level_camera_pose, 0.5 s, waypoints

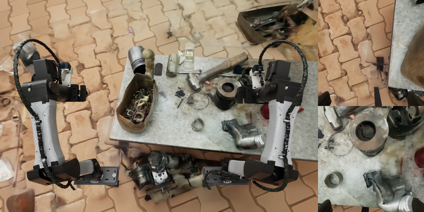R 371 681 396, 1 90 44, 100 -1 -2, 93. L -354 669 405, -1 87 49, 100 1 0, 93. Camera 951, 0 89 46, 100 0 0
R593670349501590544600499498093 L412667351499587549600501500093

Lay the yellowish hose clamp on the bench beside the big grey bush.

L422673353498589545600504496093
